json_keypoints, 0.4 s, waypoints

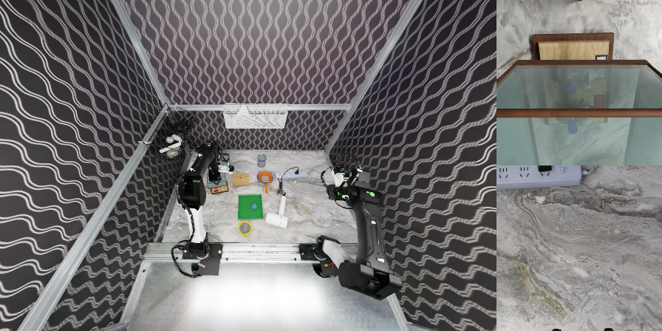R 239 -350 229, 57 -1 -82, 0 -100 1, 26. L 383 266 124, -3 0 -100, -98 -19 3, 79. Camera -126 58 887, 63 1 -78, 1 -100 -1
{"right": {"points": [170.9, -348.9, 327.5, 239.5, -326.5, 228.8, 239.4, -372.6, 229.1]}, "left": {"points": [387.1, 265.3, 243.8, 334.6, 256.1, 125.4, 432.1, 274.9, 122.4]}}

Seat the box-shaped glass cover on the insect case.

{"right": {"points": [170.7, -348.8, 327.3, 239.3, -326.3, 228.6, 239.2, -372.6, 229.0]}, "left": {"points": [391.1, 264.2, 234.5, 346.0, 254.7, 114.3, 437.2, 273.9, 114.7]}}
